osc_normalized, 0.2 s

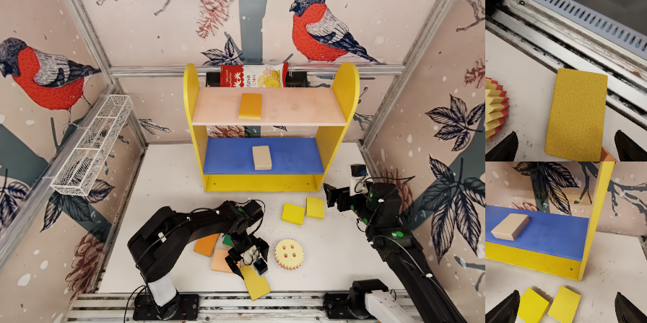R 310 -258 258, 91 20 -37, 21 -98 0, 94. L 108 25 68, -47 -36 -81, -56 83 -4, 92. Camera -122 57 898, 64 0 -77, 0 -100 -1

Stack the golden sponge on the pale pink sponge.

[0.000, 0.000, 0.000, 0.000, 0.000, 0.000, -1.00, 0.000, -0.002, 0.002, -0.003, 0.002, 0.006, -0.97]
